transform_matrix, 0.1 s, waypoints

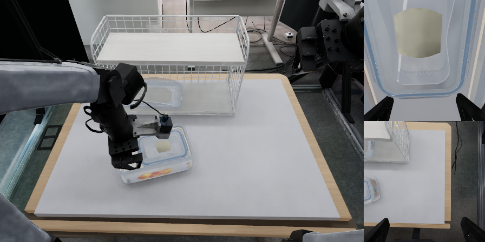R 277 -272 305, 46 1 -89, 3 -100 1, 95. L 263 106 52, 2 -12 -99, -97 -23 1, 85. Camera -68 -27 556, 66 2 -75, 1 -100 -1
right matrix: 0.887 0.026 0.460 0.277 0.026 -1.000 0.006 -0.272 0.460 0.006 -0.888 0.305; gripper: 0.095
left matrix: 0.234 -0.972 0.021 0.263 -0.964 -0.235 -0.123 0.106 0.125 0.008 -0.992 0.052; gripper: 0.085

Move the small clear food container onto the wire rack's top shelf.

left matrix: 0.237 -0.969 0.063 0.271 -0.933 -0.245 -0.263 0.093 0.271 0.004 -0.963 0.053
